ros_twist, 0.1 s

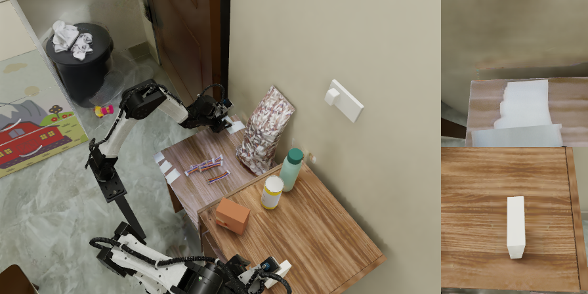R 220 -416 401, 71 3 -70, 4 -100 0, 94. L 552 253 65, 79 -3 -61, -5 -100 -1, 54. Camera 46 -520 1285, 28 46 -84, 85 -52 0

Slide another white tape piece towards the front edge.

right_twist: {linear: {x: 0.000, y: 0.000, z: 0.000}, angular: {x: 0.00, y: 0.00, z: 0.00}}
right_gripper: {position: 0.094}
left_twist: {linear: {x: -0.006, y: 0.006, z: -0.015}, angular: {x: 0.00, y: 0.00, z: 0.00}}
left_gripper: {position: 0.048}
